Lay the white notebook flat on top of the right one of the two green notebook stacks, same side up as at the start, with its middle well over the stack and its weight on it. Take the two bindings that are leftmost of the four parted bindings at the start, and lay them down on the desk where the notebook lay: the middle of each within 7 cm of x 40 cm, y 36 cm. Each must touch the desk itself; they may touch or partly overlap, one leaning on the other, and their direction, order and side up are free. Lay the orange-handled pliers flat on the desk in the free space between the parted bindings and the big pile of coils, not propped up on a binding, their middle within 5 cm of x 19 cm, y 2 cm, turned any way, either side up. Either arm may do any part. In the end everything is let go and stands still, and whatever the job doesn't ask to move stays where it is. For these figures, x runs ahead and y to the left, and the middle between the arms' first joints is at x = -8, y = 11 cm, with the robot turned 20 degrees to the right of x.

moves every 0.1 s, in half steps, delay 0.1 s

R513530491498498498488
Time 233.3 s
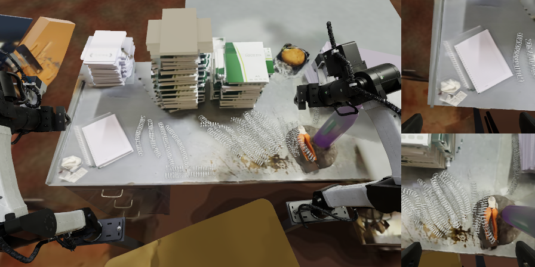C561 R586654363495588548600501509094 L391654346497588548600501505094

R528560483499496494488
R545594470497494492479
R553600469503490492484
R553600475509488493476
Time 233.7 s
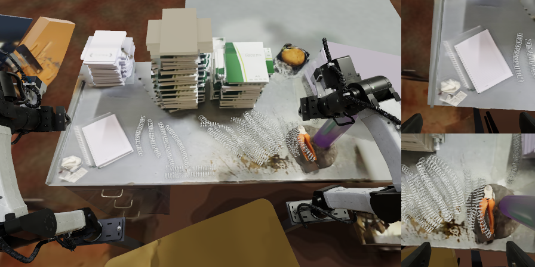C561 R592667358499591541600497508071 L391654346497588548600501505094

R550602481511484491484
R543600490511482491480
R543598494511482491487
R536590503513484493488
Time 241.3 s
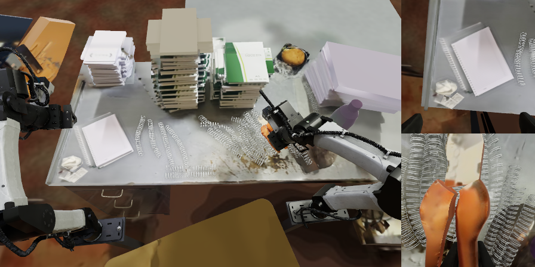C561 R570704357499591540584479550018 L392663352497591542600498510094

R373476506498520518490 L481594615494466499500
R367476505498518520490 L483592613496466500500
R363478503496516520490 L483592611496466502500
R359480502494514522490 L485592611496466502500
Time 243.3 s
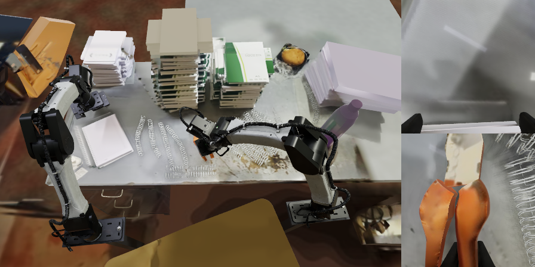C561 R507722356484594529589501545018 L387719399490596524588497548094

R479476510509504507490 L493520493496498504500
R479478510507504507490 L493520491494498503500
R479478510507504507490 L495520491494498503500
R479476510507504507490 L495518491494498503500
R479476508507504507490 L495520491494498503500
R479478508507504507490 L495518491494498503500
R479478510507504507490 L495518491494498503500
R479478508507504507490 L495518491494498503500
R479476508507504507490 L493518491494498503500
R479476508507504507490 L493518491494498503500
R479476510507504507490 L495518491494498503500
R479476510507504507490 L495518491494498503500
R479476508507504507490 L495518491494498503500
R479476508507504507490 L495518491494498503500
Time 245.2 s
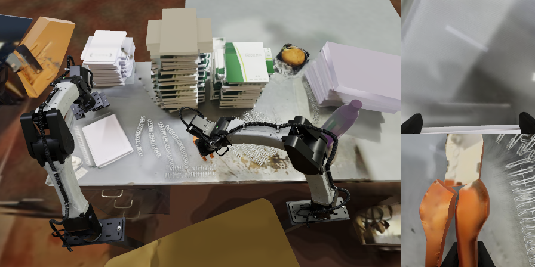C561 R506722357484594529589501545018 L386720399489597524588499548094

R479478510507504507490 L499510494
R479476508507504507490 L499510494
R481492508498506518490 L504516484
R483506506489508529490 L511522473494498499500
R487520507482510536490 L516522459492498499500
R491518507478510540490 L522506458494498497500
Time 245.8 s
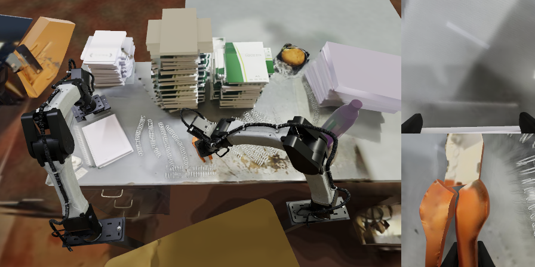C561 R506726355478595524589510544018 L387725395489598518587501549094

R487500511485508533490 L528486459500496498500
R491498505492506519490 L533474453500496496500
R491500505497506510514 L538476437496494496500
R491500505499506506500 L541480428495494493500
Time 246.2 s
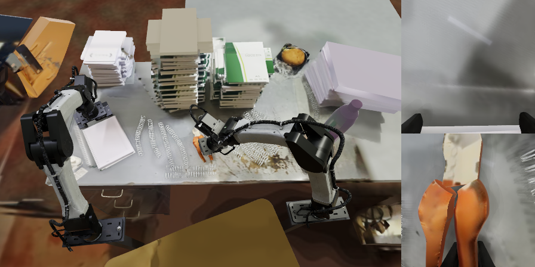C561 R505726356467593518588523541019 L389726389489598517586501550094

R495500506499506506509 L544484418495492493500
R504504504 L547486412495490493500
R510482497 L551488413493490491500
R515458491 L555488415495490491500
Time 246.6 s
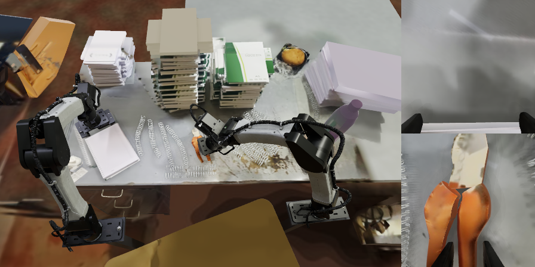C561 R504726356465592519587525542030 L395726377490598514584501554094

R524420480 L557488415495490491500
R533384471 L559488413495488491500
R513378447503514512507 L558488417493488491500
R491388429503524526507 L558488419493488489500
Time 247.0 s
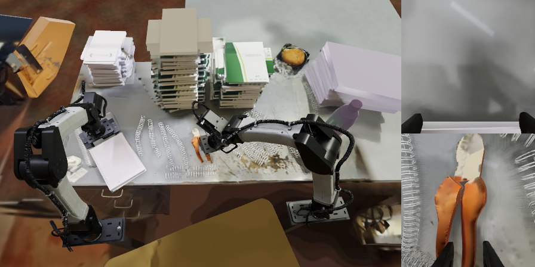C561 R506715354462591520588528540032 L402726365490599511582502557094

R463426406504534539514 L554490425493488489500
R445458404505544547510 L551492427493488489500
R430466419509552555514 L549494432493488491500
R418456436512558565510 L544494438493490491500
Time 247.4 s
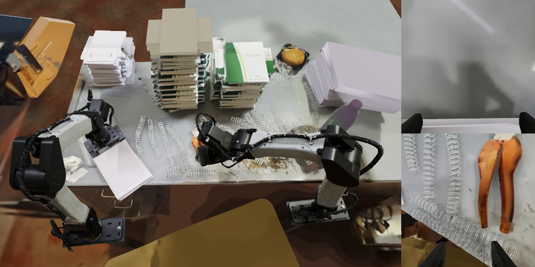C561 R500711335452584524586541530050 L408725357491599511580501560094

R411436443515562574515 L533492451493492491500
R409424447516566580510 L522492462493494493500
R409426449516566582513 L508468477493496493500
R412442453514568580509 L502444484493498493500
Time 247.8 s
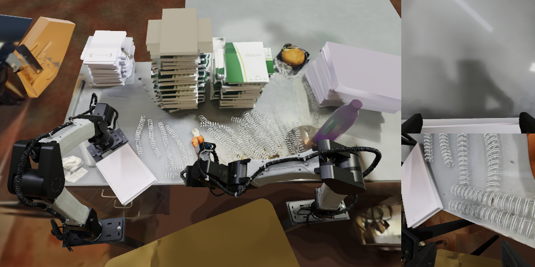C561 R486706320435565540574565517068 L411725355492599510578500562094

R420470460511568575512 L493406493493500493500
R421474466511568575508 L485372507498502496500
R414460472510566581509 L471352507502508498500
R412454475512566586506 L464350497502514502500
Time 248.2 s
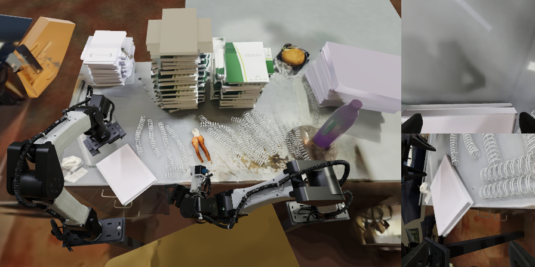C561 R475710310432547556560580506081 L410714358493599511578499563094

R418462478510564583507 L466364483498520504500
R426476479510564581505 L466376477495520506500
R435498482509560575506 L470398473495520506500
R441516482507556569500 L474412473495516506500
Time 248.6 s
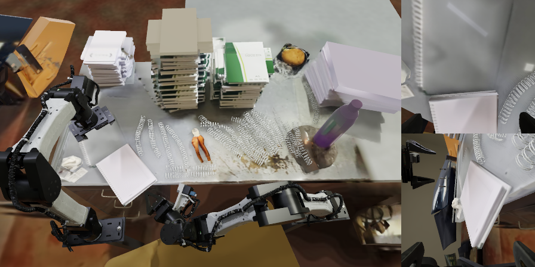C561 R456711303437515576524597500091 L405693362493598516582497557094

R462536494505544549500 L481442470496512504500
R479550506503532528500 L487460471496510504500
R486540523503522514500 L491474473496506502500
R477530534501516506500 L492474477
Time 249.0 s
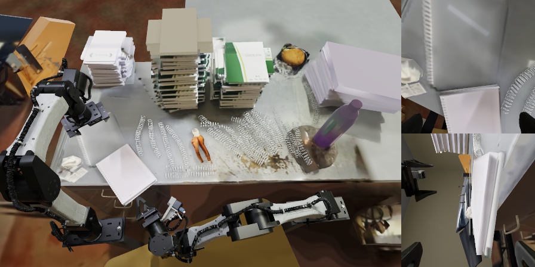C561 R448719302446502584504600500093 L403689361492599515584498554094

R468518543502512502500 L492474481
R463516555502510498500 L492474483
R462524559503508490500 L494474483
R463534553504506484500 L494474483
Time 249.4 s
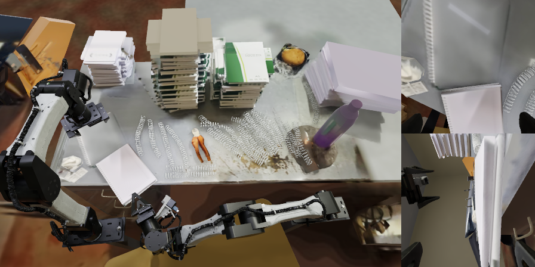C561 R442719307450498587494600498093 L403689361492599514584499554094

R475540530504502480500 L494474483
R485540511504500478500 L494474483
R494538499504498478500 L494474483
R496530498504498482500 L493474487
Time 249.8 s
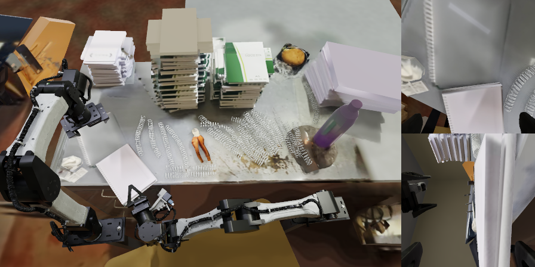C561 R438720313453499588495600499093 L403689360492599513585499553094

R496526496504498484500 L495478491
R498526496504498484500 L498488496
R498526496504498484500 L500496498
R498526496504498484500
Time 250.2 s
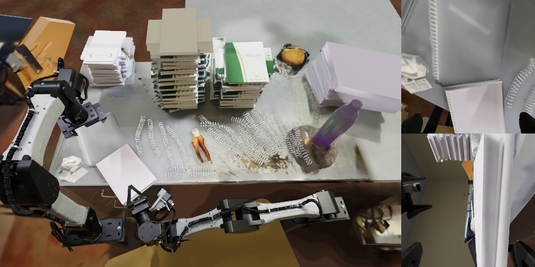C561 R438721313452499588495600499093 L403686359492599515585499553094

R498526496504500484500
R500526498504500484500
R500526498504500484500
R500526498503500486500
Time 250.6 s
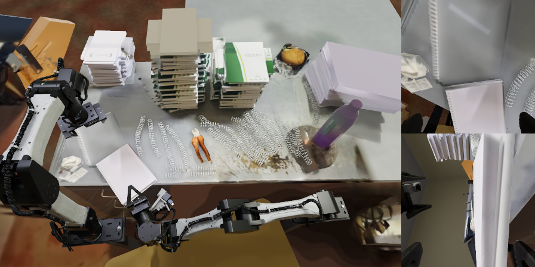C561 R438721313452499588496600499093 L403686359492599514585499553094

R500526496503500486500
R500526496503500486500
R500526498503500486500
R500526498503500486500
R500526498503500486500
R500526496503500486500
R500526496503500486500
R500522498503500488500
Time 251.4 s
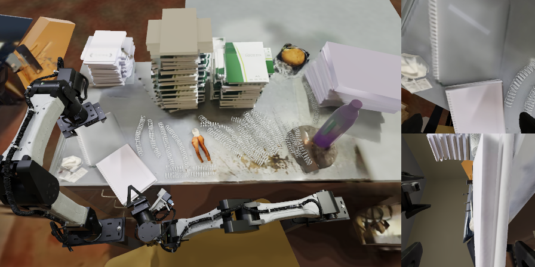C561 R438721313452499588497600499093 L403686359492599515585499553094

R498518498503500488500
R498516498501500490500
R498516498501500490500
R500516498501500490500
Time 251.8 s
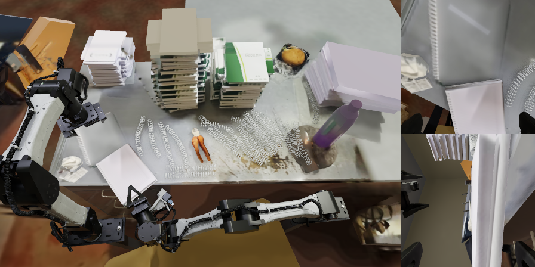C561 R438722313452500588499600500093 L403686359492599515585499553094

R500514498501500492500
R500514498501500494500
R500514498501500494500
R500514498501500494460
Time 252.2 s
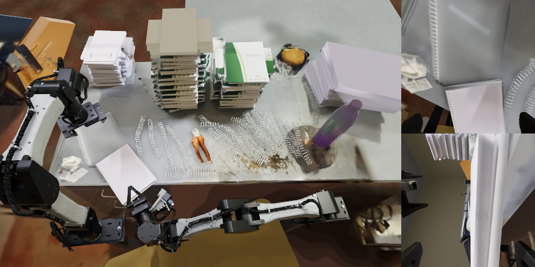C561 R438722313452500588499600500093 L403686359492599515585499553094

R500514498501500494460
R500514498501500494460
R500512498501500494460
R500510500500500496464
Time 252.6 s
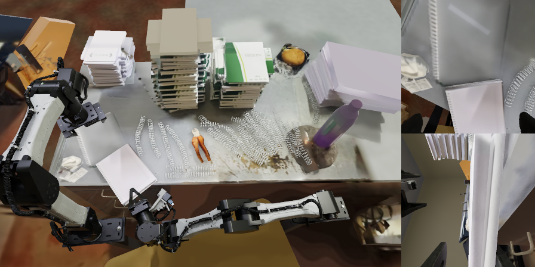C561 R438724313452501588502600500024 L403686359492599515585499553094

R498500500500500500484
R498494500500500502488
R498494500500500502488
R498494500500500500488
R498494498
R498494498
R500466498504498502490
R504438498506496505490
R512402497509494507490
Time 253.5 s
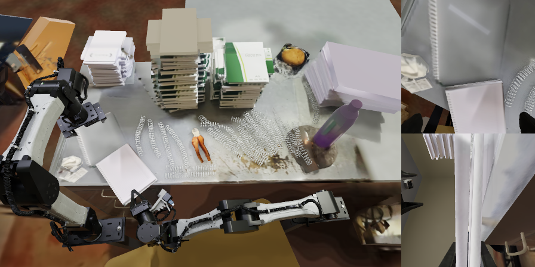C561 R439725313451500587501600500020 L403686359492599515585499553094

R518360498514494505490
R546336500513496509490
R572316505508498519490
R594300509503500528490
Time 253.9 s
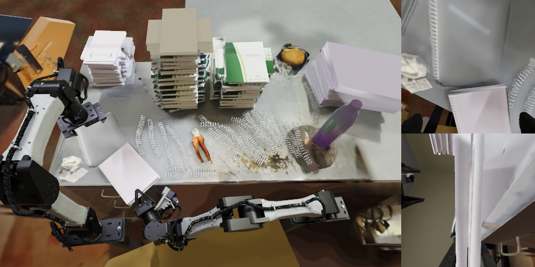C561 R446721313448501585515599507020 L403686359492599515585499553094

R603286512500500538490
R607282512498500546490
R611288513497500548490
R613300513498502546490
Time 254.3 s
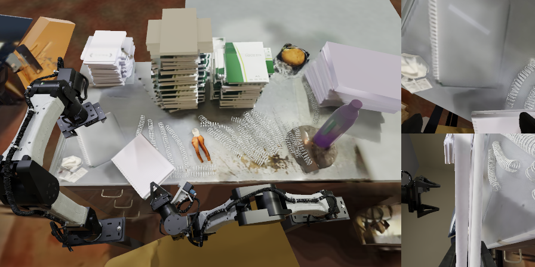C561 R463704316448500585516598510020 L403686359492599515585499553094

R617312513498502542490
R623324516498504540490
R629332519496506538490
R633342521497510536490
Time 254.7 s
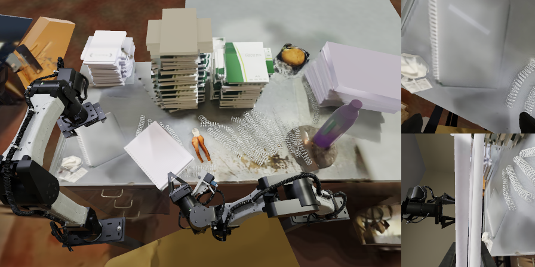C561 R480688318448497585512599511020 L402686359492599515585499553094

R636350525497512534490
R642362530495516532490
R647374534495518530490
R649382539495520528490
